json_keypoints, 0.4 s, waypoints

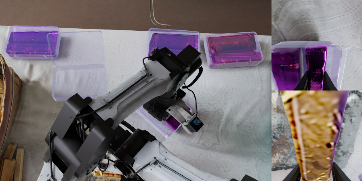R 168 -24 39, 0 -1 -100, 100 -8 0, 51. L 329 -94 36, -10 -7 -99, -75 66 3, 26. Camera 61 -27 816, 40 2 -92, 5 -100 0
{"right": {"points": [168.3, -23.7, 158.8, 132.9, -21.4, 38.7, 204.0, -27.4, 38.8]}, "left": {"points": [341.4, -85.9, 155.1, 311.5, -79.1, 36.8, 346.2, -109.6, 35.3]}}

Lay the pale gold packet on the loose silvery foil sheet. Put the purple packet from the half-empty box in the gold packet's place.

{"right": {"points": [167.9, -24.1, 161.2, 131.5, -21.4, 41.4, 203.1, -27.4, 41.0]}, "left": {"points": [348.1, -77.8, 141.5, 322.6, -87.9, 24.3, 337.7, -101.0, 23.9]}}
